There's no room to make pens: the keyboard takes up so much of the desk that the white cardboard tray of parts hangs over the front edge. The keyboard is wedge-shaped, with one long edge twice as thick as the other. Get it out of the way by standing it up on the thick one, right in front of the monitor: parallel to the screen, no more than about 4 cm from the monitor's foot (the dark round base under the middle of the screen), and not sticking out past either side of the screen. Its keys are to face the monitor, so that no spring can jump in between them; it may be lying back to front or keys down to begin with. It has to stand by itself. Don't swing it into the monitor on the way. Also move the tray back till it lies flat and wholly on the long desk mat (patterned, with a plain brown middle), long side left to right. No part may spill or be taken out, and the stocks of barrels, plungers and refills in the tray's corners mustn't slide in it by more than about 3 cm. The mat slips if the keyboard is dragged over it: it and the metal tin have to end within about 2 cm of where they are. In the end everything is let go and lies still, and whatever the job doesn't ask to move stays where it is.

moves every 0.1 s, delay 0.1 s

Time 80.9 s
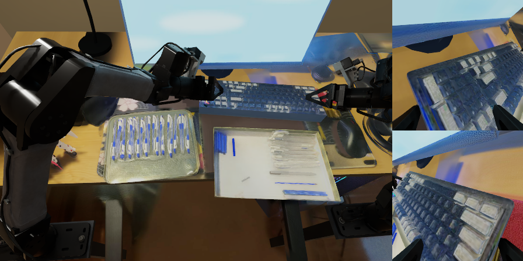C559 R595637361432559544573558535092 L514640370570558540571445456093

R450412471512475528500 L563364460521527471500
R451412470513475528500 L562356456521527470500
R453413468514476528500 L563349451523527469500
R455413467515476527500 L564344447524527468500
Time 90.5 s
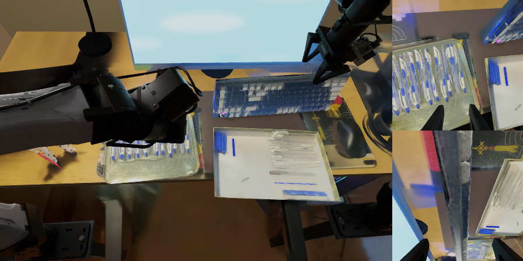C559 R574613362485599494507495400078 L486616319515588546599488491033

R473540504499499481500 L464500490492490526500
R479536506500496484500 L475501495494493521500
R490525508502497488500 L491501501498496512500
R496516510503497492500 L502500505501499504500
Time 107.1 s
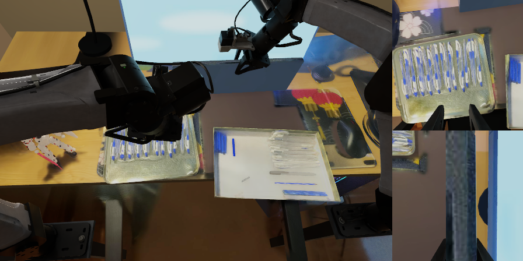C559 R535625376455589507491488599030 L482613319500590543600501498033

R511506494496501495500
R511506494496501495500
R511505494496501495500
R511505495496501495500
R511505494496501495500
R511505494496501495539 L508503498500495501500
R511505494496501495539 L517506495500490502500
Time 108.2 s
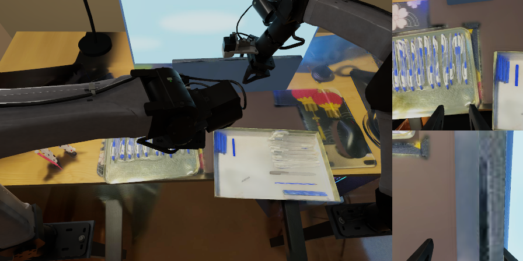C559 R540628374464593504492492599068 L495617315497590543600502502033

R497475495497494517500 L558525477503498495500
R502464493496493521500 L557529478503499493500
R512452491498492522500 L545531484503500493500
R519442489499492523500 L537532488503501494500
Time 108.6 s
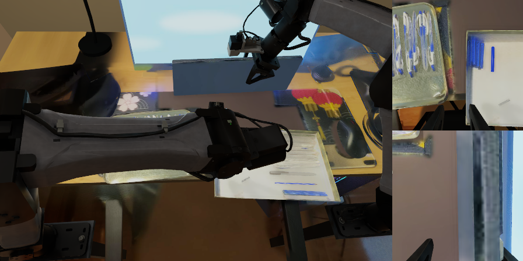C559 R546627374457590499492498600068 L515628304501590544600499500033

R527437486502492522500 L517532493502501498500
R530436485504492521500 L502533496501501503500
R534442481506493518500 L492525498500501505500
R536448478507493516500 L487519498499501507500
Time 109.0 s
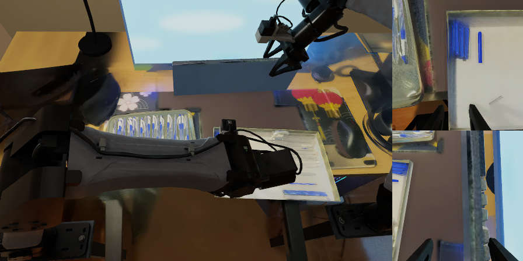C559 R561615372448586498492497600068 L518636302502590544600499498033

R536456472507494514500 L492508497498502504500
R533460472509494513500 L496500496498502502500
R526467472509495512500 L496500497
R520472473509497512500 L496500498499501501500
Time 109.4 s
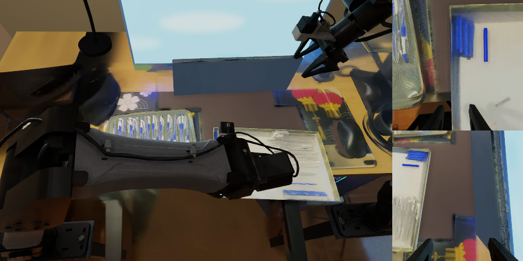C559 R576609363447585498493498600068 L518637302501590544600500498033

R510477479508498511500 L496500498
R503480486507499511500 L496500498
R494480497508499511500 L496500498
R489481502507499511500 L496500498
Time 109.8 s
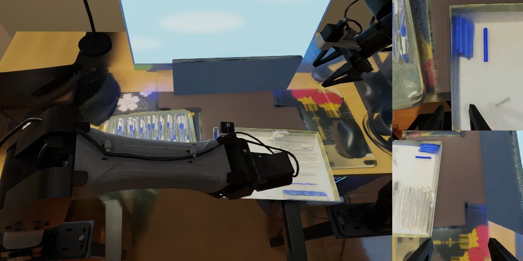C559 R585608353447585498495499600068 L518637302501590544600500498033

R486480506508498511500 L496500498
R486479507509498511500 L496500498
R486479507509498511500 L497499498
R485479507509498511500 L499498499
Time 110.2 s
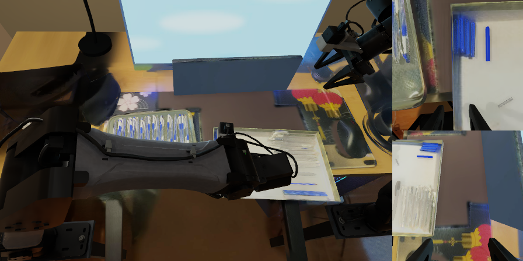C559 R585609353447585498495500600068 L517638301500590544600501497033

R485478508509498511500 L500497499
R485478508509498511500 L500497499
R486478508509498511500 L500497499
R486478508509498511500 L500497499
R485477508509498511500 L500497499
R485478508509498511500 L500497499
R486477508509498511500 L500497499
R486478508509498511500 L500497499
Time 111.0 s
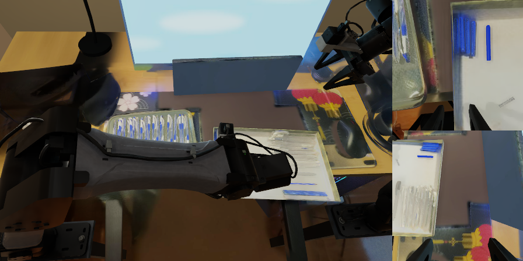C559 R585609353447585498495500600068 L517638301500590543600502497033

R485477508509498511500 L500497500
R485478508509498511500 L499497500
R486478508509498511500 L499497500
R500500500500500500500 L500500500
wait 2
R496495505503500503500
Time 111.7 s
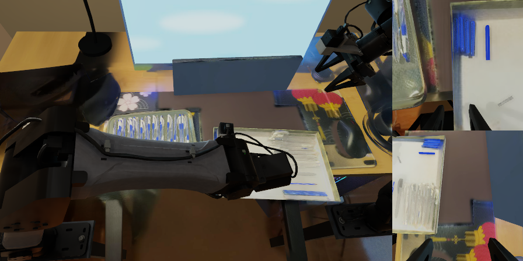C559 R587610351450586495495503600068 L517637301500590543600501497033

R494493507504500505500
R494493507504500505500
R493493507504500505500 L500500500
R493493507504499505500 L499499500
R493493506504499505500 L499498500
R493493506504499505500 L499498500
R493493506504499505500 L500498500
R493493506504499505500 L500498500
R493493506504499505500 L499498500
R493493506504500505500 L499498500
R493493506504500504500 L499498500
R494494506504500504500 L500498500
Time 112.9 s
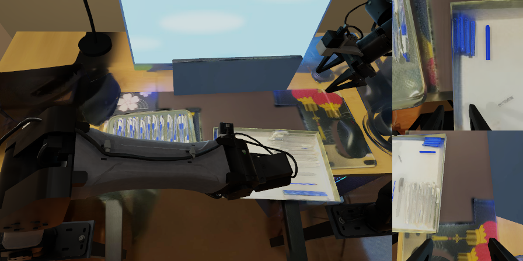C559 R587610351449586495496503600068 L517637301500590543600501497033

R494494506504500504500 L499498500
R494494506504499504500 L499498500
R494494506504500503500
R495494506504500503500
R495494506504500503500
R495494506504500503500
R495494506504499503500
R495494506504500503500
R495494506504500503500
R495494506504500503500 L504511511500501499500
R495494506504500503500 L509523522500502497500
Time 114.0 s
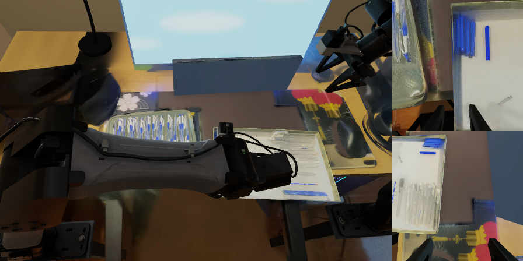C559 R587610351449586495496503600068 L517637301500590543600501496033

R495494506504500503500 L509527530500502497500
R495495506503500503500 L507528538500501498500
R495495505503500503500 L506527537
R496495505503500503500 L505530531500500500500
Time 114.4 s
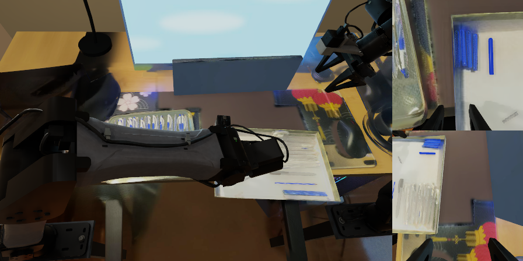C559 R586610351449586496496503600068 L516640310502590543600500496033

R496495505503500503500 L505530522
R496495505503500502500 L504528517500499501500
R496495505503500502500 L503525511
R496495505503500502500 L502524508499499502500
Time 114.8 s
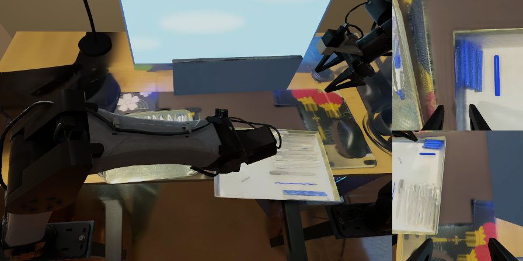C559 R586610351448586496496503600068 L516643314502590543600500496033

R496495505503500502500 L502518504
R496495505503500502500 L502514502500499502500
R497495505503500502500 L503514502
R497496504502500502500 L505514503
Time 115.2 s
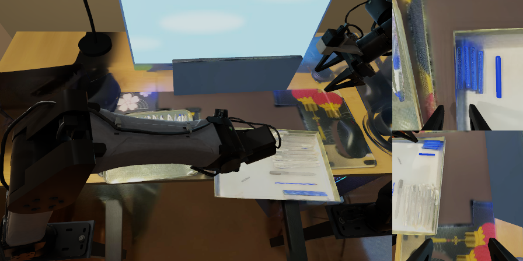C559 R586610352448585496496502600068 L516643314502590543600500496033

R498496503 L505513503
R498497503 L505513503
R499497503 L505513503
R499497502 L505513504
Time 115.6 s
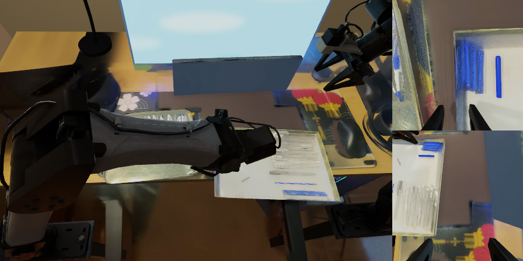C559 R586609352447585497496501600068 L516643314502590543600500496033

R499497502 L504513504
R499497502 L504512503
R499497502 L504509503
R499497502 L505508503
